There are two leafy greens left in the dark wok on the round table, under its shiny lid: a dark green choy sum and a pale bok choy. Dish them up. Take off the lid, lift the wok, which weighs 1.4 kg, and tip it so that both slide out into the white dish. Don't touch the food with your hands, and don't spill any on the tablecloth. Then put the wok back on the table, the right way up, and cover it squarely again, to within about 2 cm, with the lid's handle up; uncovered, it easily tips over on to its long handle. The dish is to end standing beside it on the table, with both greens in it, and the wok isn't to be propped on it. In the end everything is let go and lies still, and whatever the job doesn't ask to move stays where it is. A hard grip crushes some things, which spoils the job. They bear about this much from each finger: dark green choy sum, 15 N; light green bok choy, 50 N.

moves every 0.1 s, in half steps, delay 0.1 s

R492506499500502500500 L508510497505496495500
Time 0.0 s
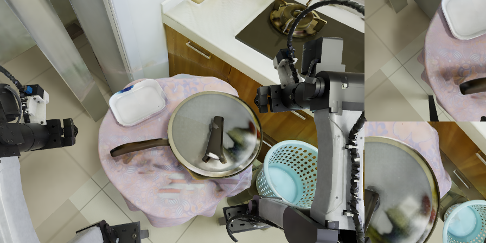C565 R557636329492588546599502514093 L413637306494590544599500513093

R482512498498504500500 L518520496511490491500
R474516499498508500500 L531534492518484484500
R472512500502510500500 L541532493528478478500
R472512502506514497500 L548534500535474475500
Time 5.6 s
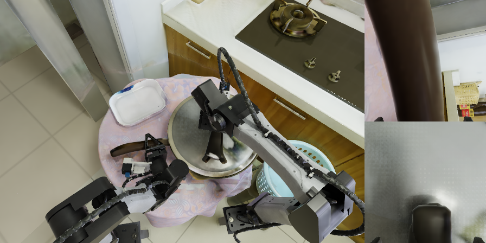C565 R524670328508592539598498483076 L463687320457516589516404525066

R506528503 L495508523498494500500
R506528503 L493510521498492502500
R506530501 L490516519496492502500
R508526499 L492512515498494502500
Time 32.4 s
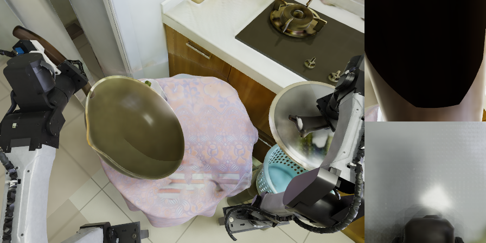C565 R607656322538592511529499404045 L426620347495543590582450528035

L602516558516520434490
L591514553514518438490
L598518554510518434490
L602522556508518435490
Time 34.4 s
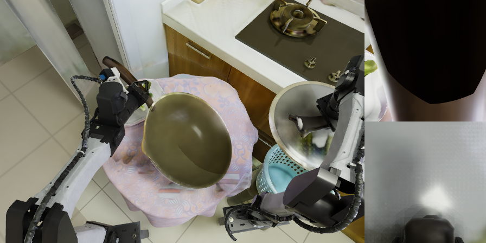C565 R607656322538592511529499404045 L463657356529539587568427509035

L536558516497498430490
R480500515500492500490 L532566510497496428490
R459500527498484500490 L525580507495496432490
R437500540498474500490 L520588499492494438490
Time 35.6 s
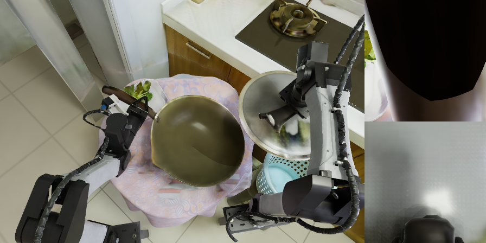C565 R582656335532592523560499420045 L460673351526522594542410509035

R417504496496470500490 L486590451484474466490
R417506494496470500490 L483588446486472468490
R417506494494470501490 L481586442486470469490
R415504495494468501490 L478582440486468469490
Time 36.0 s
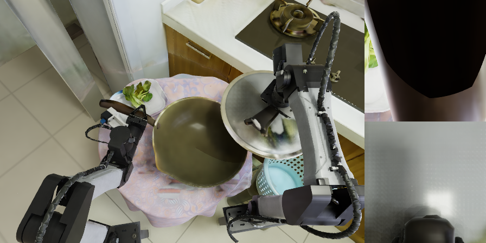C565 R568656336527592528574499432045 L458678345516520597534407514035

R415504497496468500490 L478578438488468471490
R419504496496470500490 L476576438489468473490
R416506492496470500490 L474572439489468473490
R416510488496468500490 L474570439489468475490
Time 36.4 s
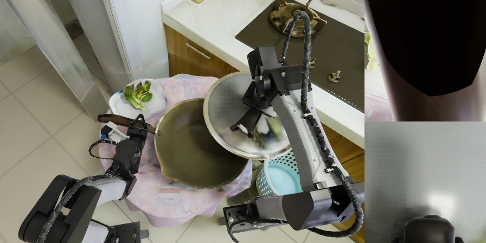C565 R552656336521592532586499448045 L457682337504518598527405517035

R424510487496470500490 L475566443489470475490
R425516479496470500490 L476562457489476477490
R430518474496472499490 L476556469489482479490
R436520474496474499490 L479554478490486481490
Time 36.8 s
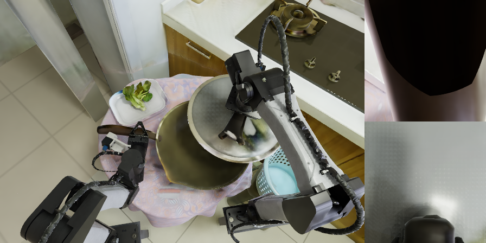C565 R541657333516593533592498462045 L456683332497518598523404518035

R456512483498482500490 L479552480490488481490
R466510486500486500490 L479552480490488481490
R472508487502488500490 L479552480490488481490
R470508486502488500490 L482550484490490483490
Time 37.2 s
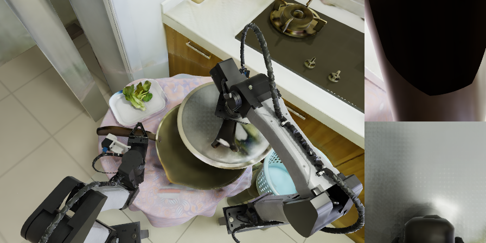C565 R533659330512594533596498472045 L456684331496518598522404519035

R472508487502490500490 L491542489492492485490
R479506493502492500490 L495534495493496489490
R481506494502492500490 L496528497491496491490
R483506494500494500490 L496522497491498493490
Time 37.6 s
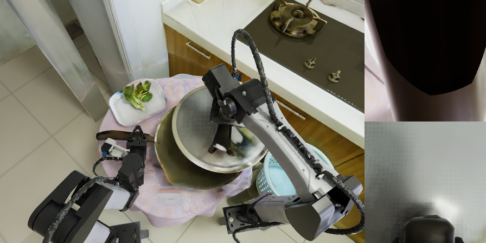C565 R529660328510594534598498479045 L454687330494520598516403520035

R483506492500494500490 L500518496493498495490
R483508492500494500490 L500514498494500497490
R487508494 L502512498
R491506495 L502508500
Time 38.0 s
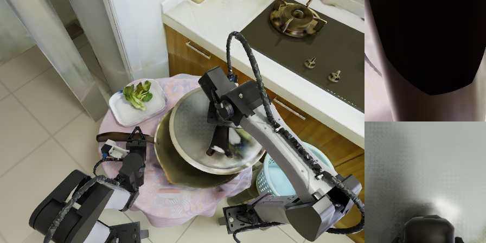C565 R527660327509594534598498481045 L454688330493521597514403522035

R496502499 L502506500
R496502499 L504504500
R496502499 L504504500
R496502499 L504504500
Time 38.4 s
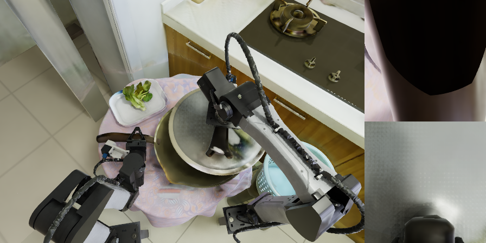C565 R526661327509594534598497482045 L454689329492522597513403523035

L504502500
L504502500
L504502500
L504502500
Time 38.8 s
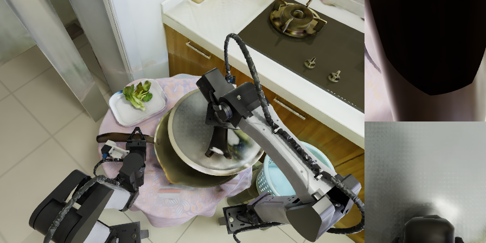C565 R526661326508594534598498482045 L454689329492522597513403523035

hold
L502502500
hold
R483506490502500500490
R465510480504500500490
R450520470506500499490
R448526470506502501490
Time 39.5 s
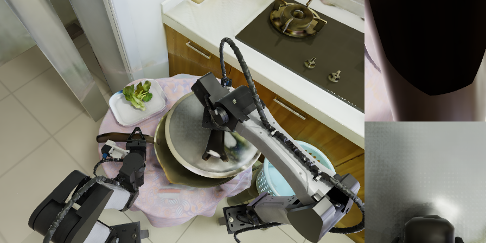C565 R521662323507593535599498485045 L454689329492522597513404523035

R470518484506506501490
R483522494508510499490
R488524500508510499490
R492524501508508497490
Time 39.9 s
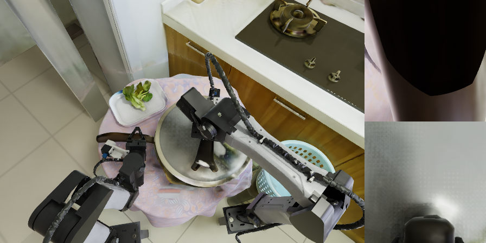C565 R515666319506593536599499485045 L454689330493522597513404523035

R494526503506506497490
R501524508506504497490
R503524510506504497490
R505518509506504497490
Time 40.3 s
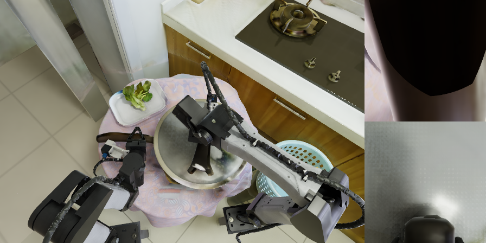C565 R514671318507593536599500483045 L454689330493522597513404523035

R505514509506504497490
R503514510506502499490 L500508498
R501516510506502499490 L500510498
R499520510 L500510498
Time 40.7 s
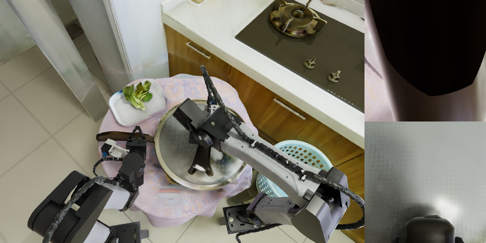C565 R515674318508592537598499483045 L454688330493521598515404522035

R497518508 L498512496
R497516506 L498512496
R497518504 L498512496
R497518504 L498512496
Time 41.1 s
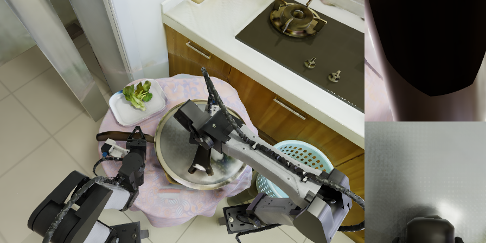C565 R515674319507591540598500483045 L454688330493521598515404522035

R497518504 L498512496
R497518504 L498510496
R496518502 L498510498
R498518502 L500510498
R498518500 L500508498
R498518498494502499490 L500508498
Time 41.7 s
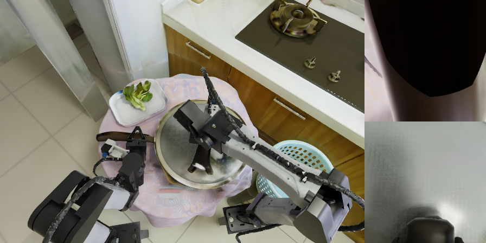C565 R515674320508591542598500482045 L454688330493521597514404522035

R497518494492500499490 L500506498
R497518494492500499490 L500504498
R499518492492500499490
R497518492492500499490
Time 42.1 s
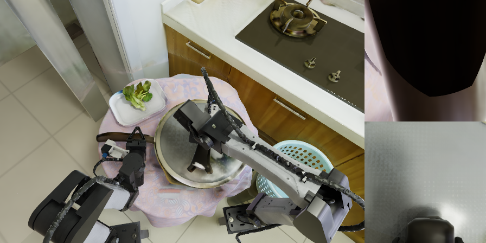C565 R515673320508590543598500482045 L454689330493522597514404523035

R499518492492500499536 L498502500500500502540
R499518492490500499536 L498502500500500502540
R501516492492500497530 L500500500500500504539
R510506487491498493500 L502494502501502510508
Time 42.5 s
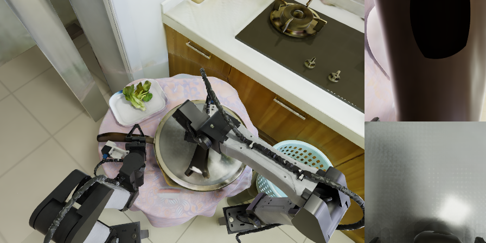C565 R512676321505591542598503482078 L454690329493523597509403524074

R516498486495498491500 L500494500501502512500
R517498488495498491500 L498494502501502512500
R515496490497500492500 L498494502501502510500
R511496495497500494500 L500494502501502508500
